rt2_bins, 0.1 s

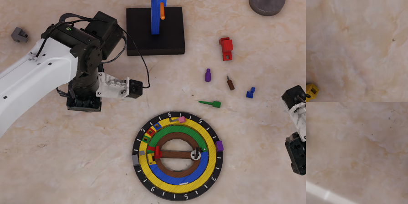R 204 -281 131, 38 18 -91, 43 -90 -1, 0. L 316 142 91, 6 9 -99, -100 3 -6, 43. Camera -6 -1 845, 39 0 -92, 0 -100 0

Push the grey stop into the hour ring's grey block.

0 128 128 128 128 128 128 255 134 133 128 132 128 124 137
